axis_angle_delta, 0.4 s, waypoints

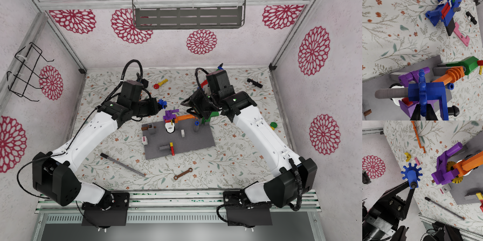R 328 -51 271, 30 69 -66, -40 -54 -74, 35. L 363 67 206, 44 -55 -71, -14 -82 55, 6. Camera -42 -35 905, 44 1 -90, -1 -100 -2

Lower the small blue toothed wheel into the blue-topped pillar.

right position: 0.2 0.5 1.4; rotation: 0.54 -0.82 -0.20 4.4; gripper: 3.5
left position: -1.8 -3.5 3.5; rotation: -0.45 -0.31 -0.84 10.4; gripper: 0.0
